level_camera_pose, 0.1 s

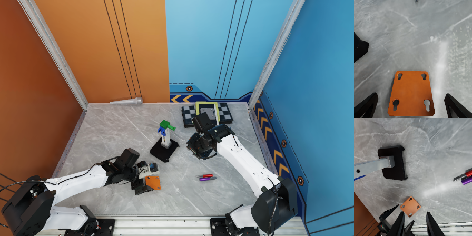R 65 703 399, -33 91 26, 72 42 -55, 29. L -132 830 314, 60 80 11, 20 -2 -98, 91. Camera 896, 0 77 64, 100 0 0
R516676350467591526572542445029 L467707329560580511520498402091

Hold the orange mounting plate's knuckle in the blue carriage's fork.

R519682346470594519558534426026 L468707329561578512520500402092
